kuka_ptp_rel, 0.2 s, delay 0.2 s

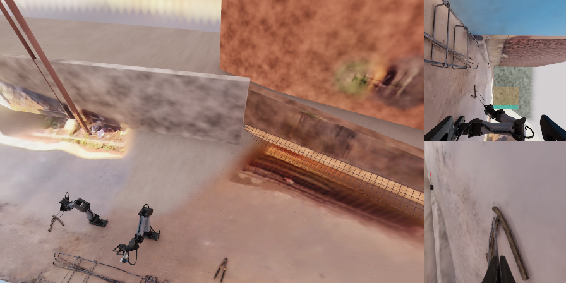R joints -96 84 45 -1 -12 61, -5 -714 143, 14 -77 -63, -42 53 -74, 5. L joints -1 60 24 34 61 -89, 274 161 260, 47 -88 -2, 2 -1 100, 92. Camera 646 1150 2292, -68 -16 -71, -22 98 0

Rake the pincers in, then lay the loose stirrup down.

R: PTP_REL {A1 1.15, A2 -3.53, A3 2.12, A4 1.20, A5 -1.08, A6 0.79}
R: GRIP(0.0)
L: GRIP(92.8)
